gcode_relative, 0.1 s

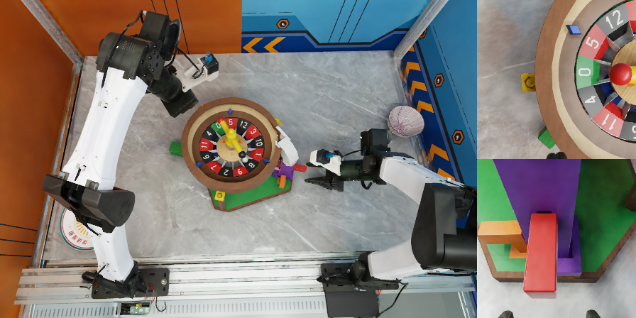R 286 -199 54, 17 79 -59, 98 -22 0, 45. L 406 126 247, 19 -30 -94, -86 -50 -1, 0. Camera 33 21 837, 36 -1 -93, -3 -100 0

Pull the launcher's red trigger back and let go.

T1 G91 G1 X0.5 Y-0.4 Z0.1 A0.0 B0.0 C0.0 S45.0
T2 G91 G1 X0.1 Y0.1 Z0.6
